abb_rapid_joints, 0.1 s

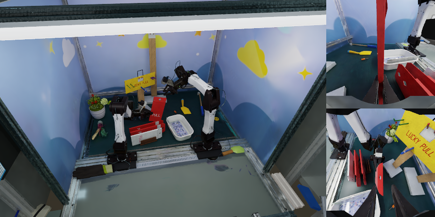R joints 23 95 100 -61 -42 -54, 315 -43 307, 14 78 -61, 99 -6 15, 34. L joints -13 111 43 45 78 20, 315 63 125, -3 -100 -7, -100 3 3, 9. Camera -795 143 1051, 77 -12 -62, -15 -99 0
T_ROB_R: MoveAbsJ [22.9,94.7,100.4,-61.2,-42.1,-54.4], vmax, fine, tool0;
T_ROB_R: g_MoveTo 34.4;
T_ROB_L: MoveAbsJ [-13.0,110.9,43.0,44.9,78.3,19.9], vmax, fine, tool0;
T_ROB_L: g_MoveTo 8.6;

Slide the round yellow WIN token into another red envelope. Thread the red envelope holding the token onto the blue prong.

T_ROB_R: MoveAbsJ [24.7,89.2,101.7,-69.6,-35.2,-59.8], vmax, fine, tool0;
T_ROB_L: MoveAbsJ [-8.0,101.4,37.9,41.3,72.0,18.5], vmax, fine, tool0;
T_ROB_L: g_MoveTo 0.0;
